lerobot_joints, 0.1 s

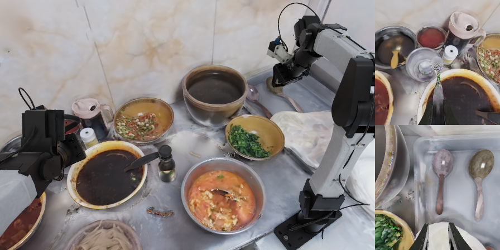R joints -31 101 90 -57 -11 -25, 371 -526 165, 42 -2 -91, -6 -100 0, 26. L joints -30 95 75 -25 -16 -22, 422 158 187, 73 -10 -68, -5 -99 9, 13. Camera -74 84 710, 58 -34 -74, -50 -87 0
{"right_j1.pos": -30.7, "right_j2.pos": 100.6, "right_j3.pos": 90.1, "right_j4.pos": -57.1, "right_j5.pos": -11.5, "right_j6.pos": -25.3, "right_grip.pos": 28, "left_j1.pos": -29.7, "left_j2.pos": 94.5, "left_j3.pos": 75.2, "left_j4.pos": -25.4, "left_j5.pos": -16.2, "left_j6.pos": -22.3, "left_grip.pos": 14}

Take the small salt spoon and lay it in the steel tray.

{"right_j1.pos": -29.8, "right_j2.pos": 99.9, "right_j3.pos": 89.9, "right_j4.pos": -57.8, "right_j5.pos": -11.2, "right_j6.pos": -23.5, "right_grip.pos": 35, "left_j1.pos": -31.0, "left_j2.pos": 94.5, "left_j3.pos": 75.2, "left_j4.pos": -25.2, "left_j5.pos": -17.2, "left_j6.pos": -22.0, "left_grip.pos": 0}
